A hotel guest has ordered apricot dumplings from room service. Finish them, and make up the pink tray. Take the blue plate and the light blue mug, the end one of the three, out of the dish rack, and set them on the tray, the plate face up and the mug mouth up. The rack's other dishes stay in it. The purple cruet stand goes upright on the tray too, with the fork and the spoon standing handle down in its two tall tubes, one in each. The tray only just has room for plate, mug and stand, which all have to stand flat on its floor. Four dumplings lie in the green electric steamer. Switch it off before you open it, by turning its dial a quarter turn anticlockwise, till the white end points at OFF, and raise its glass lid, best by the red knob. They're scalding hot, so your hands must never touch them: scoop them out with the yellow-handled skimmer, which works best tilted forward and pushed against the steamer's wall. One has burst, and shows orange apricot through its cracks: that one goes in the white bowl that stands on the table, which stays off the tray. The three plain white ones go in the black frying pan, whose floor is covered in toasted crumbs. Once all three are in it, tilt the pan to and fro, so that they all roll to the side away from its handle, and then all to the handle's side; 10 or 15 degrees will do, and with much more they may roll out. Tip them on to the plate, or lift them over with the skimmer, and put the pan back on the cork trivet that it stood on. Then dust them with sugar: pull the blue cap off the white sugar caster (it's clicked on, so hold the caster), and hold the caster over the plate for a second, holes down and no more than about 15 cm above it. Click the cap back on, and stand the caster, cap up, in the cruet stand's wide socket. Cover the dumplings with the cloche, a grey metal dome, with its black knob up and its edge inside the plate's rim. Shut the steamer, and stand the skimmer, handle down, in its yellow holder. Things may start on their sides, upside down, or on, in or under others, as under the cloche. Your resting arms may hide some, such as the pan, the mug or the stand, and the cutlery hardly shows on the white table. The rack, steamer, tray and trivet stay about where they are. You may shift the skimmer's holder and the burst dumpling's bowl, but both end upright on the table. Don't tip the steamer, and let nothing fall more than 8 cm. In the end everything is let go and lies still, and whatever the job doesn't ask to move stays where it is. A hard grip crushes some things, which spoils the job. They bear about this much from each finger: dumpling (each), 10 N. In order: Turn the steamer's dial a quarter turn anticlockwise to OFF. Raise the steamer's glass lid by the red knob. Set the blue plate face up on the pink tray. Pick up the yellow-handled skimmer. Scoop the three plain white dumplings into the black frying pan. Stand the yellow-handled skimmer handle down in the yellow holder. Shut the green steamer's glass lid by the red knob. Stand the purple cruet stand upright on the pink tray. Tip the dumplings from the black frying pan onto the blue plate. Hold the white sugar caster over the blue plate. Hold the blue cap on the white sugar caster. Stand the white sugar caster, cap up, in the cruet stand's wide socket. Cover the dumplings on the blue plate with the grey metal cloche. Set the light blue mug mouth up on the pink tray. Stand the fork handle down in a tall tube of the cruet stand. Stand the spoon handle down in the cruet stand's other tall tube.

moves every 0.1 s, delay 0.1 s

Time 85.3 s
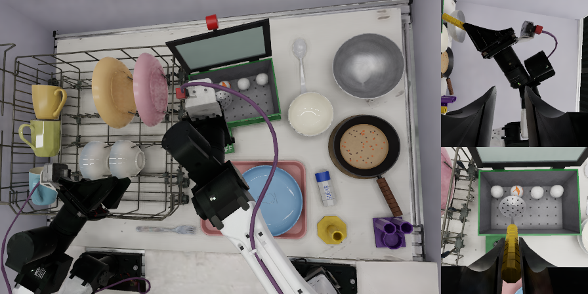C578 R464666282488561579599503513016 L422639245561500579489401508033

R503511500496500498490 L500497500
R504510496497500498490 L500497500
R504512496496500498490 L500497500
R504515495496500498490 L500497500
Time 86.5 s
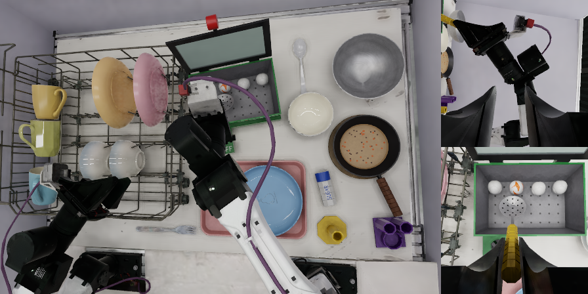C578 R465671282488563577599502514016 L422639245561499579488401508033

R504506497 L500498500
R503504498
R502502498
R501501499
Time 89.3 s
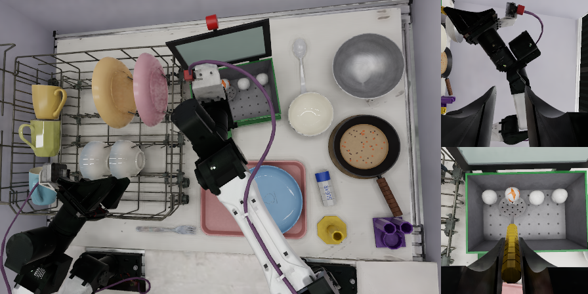C578 R465676291490564576599502512016 L422638245561499579488401507033

R498499510
R498499507
R498500505
R498499504
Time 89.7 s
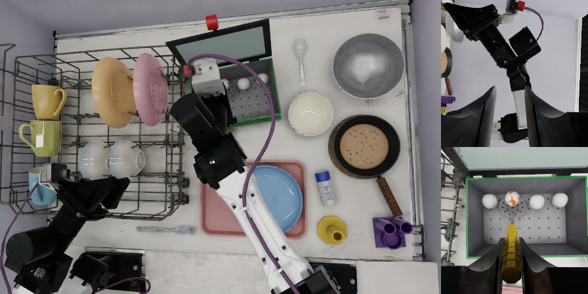C578 R465676293490564576599502512016 L422638245561499579488401507033

R497493507507500501490
R496486508514501503490
R498488501518502504490
R499489495521502505490
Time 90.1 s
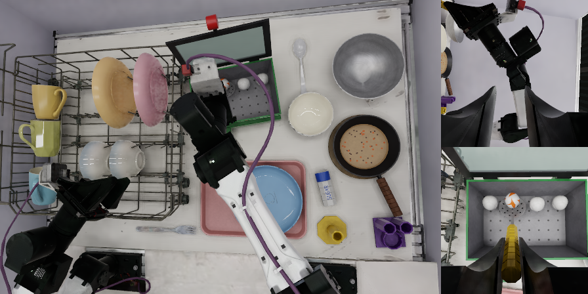C578 R465676293489561578599501514016 L422638245561499579488401507033

R500490491523503505490
R500490490524503505490
R500489490524503505490
R501488490525503506490
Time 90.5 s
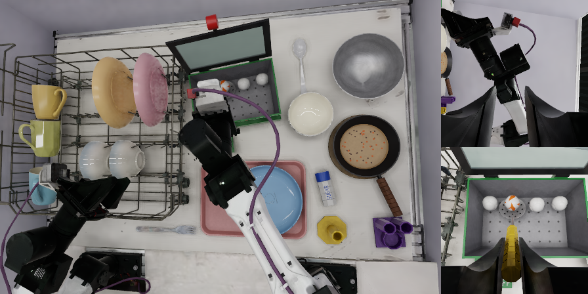C578 R466679287487548587599501514016 L422638245561499579488401507033

R502491488523503505490
R504496486521503504490
R506499483516503502490
R509502480511503499490
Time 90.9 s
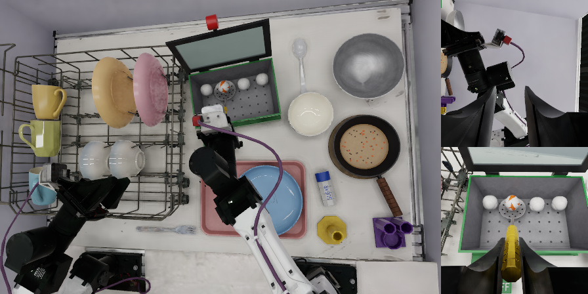C578 R466682282487535593599500515016 L422638245561499579488401507033

R509485480508503499490
R510469480507502499490
R508453482507502501490
R507443483509502503490
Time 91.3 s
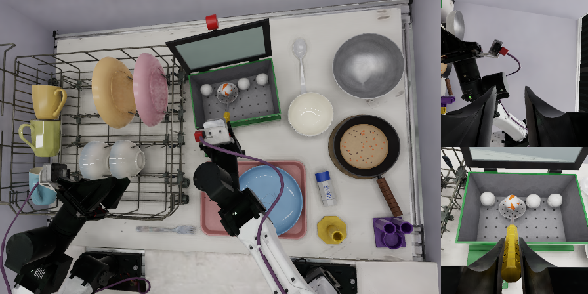C578 R468679278488531594599497514016 L422638245561499579488401507033

R504447485509501504490
R501452489508501504490
R499463494507501504490
R499472496506501504490
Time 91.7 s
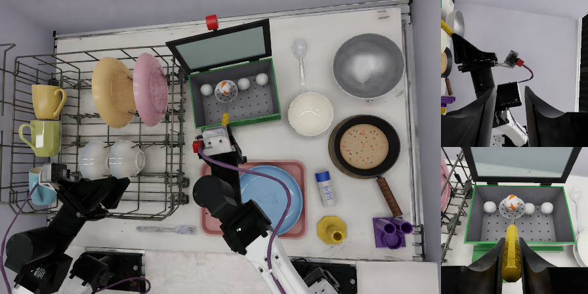C578 R469670275487527595599498514016 L422638245561499579488401507033

R499479496505501503490
R499481496505501503490
R499480497505501504490
R498479497506501504490
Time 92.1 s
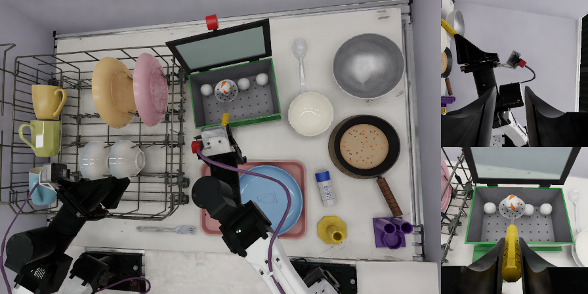C578 R469669275487527596599497514016 L422638245561499579488401507033

R498480497505501504490
R499484499504501503490
R499490501503501503490
R499495502
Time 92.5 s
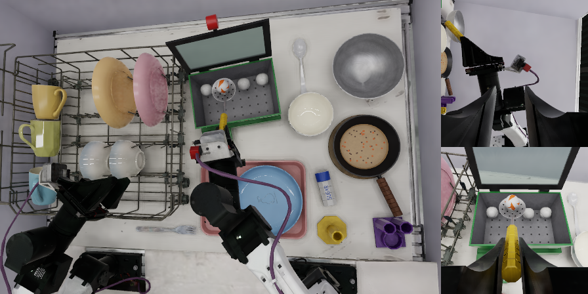C578 R469664274488523597599499513016 L422638245561499579488401507033

R499498502
hold
hold
hold
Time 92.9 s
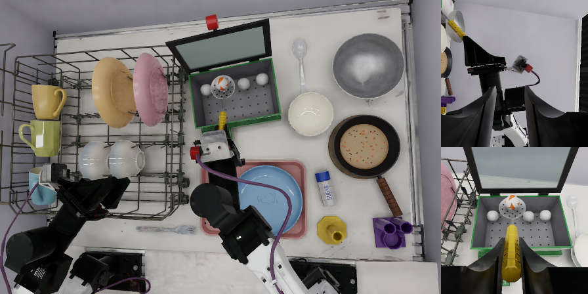C578 R469663274488521597599500513016 L422638245561499579488401507033

hold
hold
R499502500
hold
R500502500
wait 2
R512503496499503499490
R525504491498507498490
R539504485498510498490
R550505479497512497490
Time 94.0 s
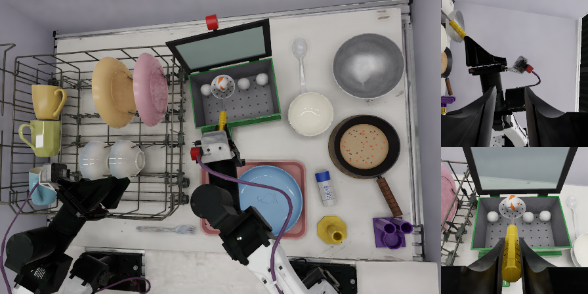C578 R471661273489520597599501511016 L422638245561499579488401507033

R551509479496512496490
R551512480496513496490
R550515479495512495490
R547519480494511495490
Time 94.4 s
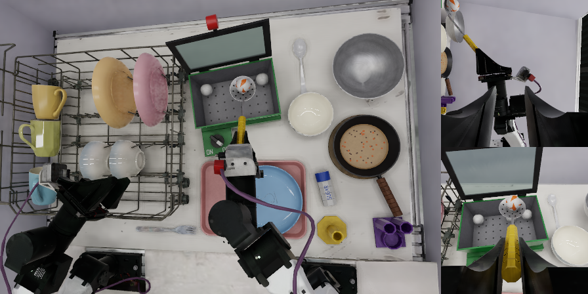C578 R484657268499518598600502501016 L422638245561499579488401507033

R549516481496512496490
R550514481498513498490
R542516483497511498490
R540526483496510497490
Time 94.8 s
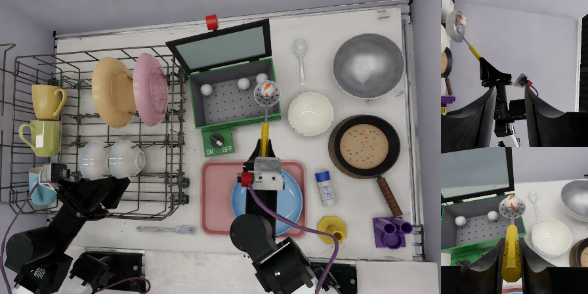C578 R497656263509516598599504490016 L422638245561499579488401507033

R538536483494509497490
R534543484493508496490
R531547485490507497490
R527549486488505497490
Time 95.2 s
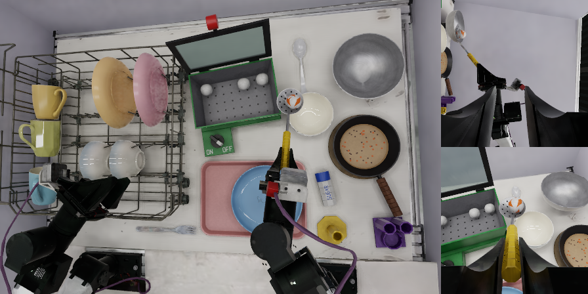C578 R506661259516517597599504483016 L422638245561499579488401507033

R523549487487504497490
R518545491483502498490
R513537495481500500490
R510528501479499502490
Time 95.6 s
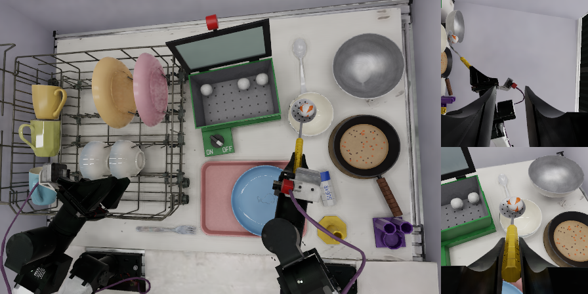C578 R512670257520526594598502478016 L422638245561499579488401507033

R507520506478499504490
R504514509479498505490
R504516508478498505490
R505518506478498504490
